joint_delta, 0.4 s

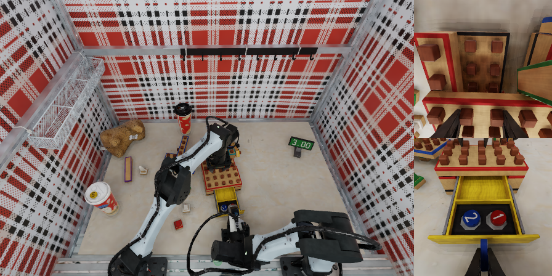R joints 84 101 35 -3 58 65, 169 -35 42, 86 11 -49, 13 -99 1, 8. L joints -38 142 134 -83 -1 -48, 374 12 78, -1 1 -100, 17 -99 -2, 45. Camera -122 57 899, 64 0 -77, -1 -100 -1

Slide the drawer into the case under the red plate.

R468505492564484443492 L496521477495504497486
